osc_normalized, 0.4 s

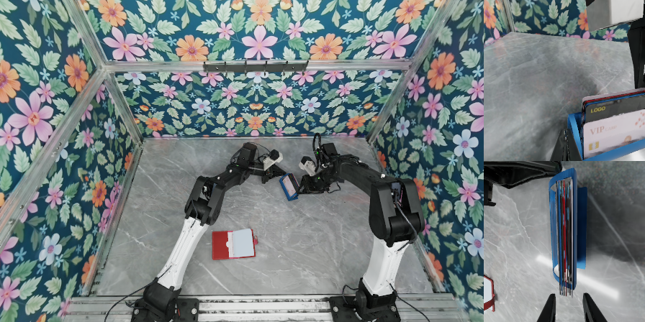R 394 -173 67, 12 44 -89, 25 -88 -40, 27. L 503 -109 43, -1 -97 -25, -100 -1 7, 3. Camera -114 65 907, 62 0 -78, -1 -100 -1

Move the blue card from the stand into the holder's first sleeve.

[-0.002, 0.004, 0.001, 0.000, 0.000, 0.000, 0.41, 0.008, 0.003, 0.010, 0.000, 0.000, 0.000, 0.95]
